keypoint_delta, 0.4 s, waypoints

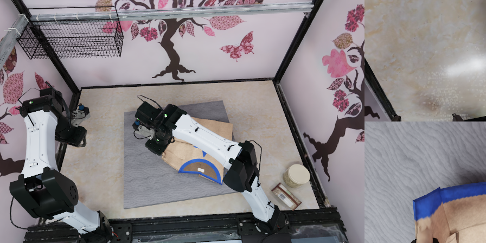R -107 742 359, -26 96 5, 49 9 87, 12. L -405 716 375, -2 100 8, 96 4 -29, 44. Camera 922, -1 84 54, 100 1 0

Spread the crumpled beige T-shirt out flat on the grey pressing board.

R504495501500499513488497493 L500500500504501499496500501
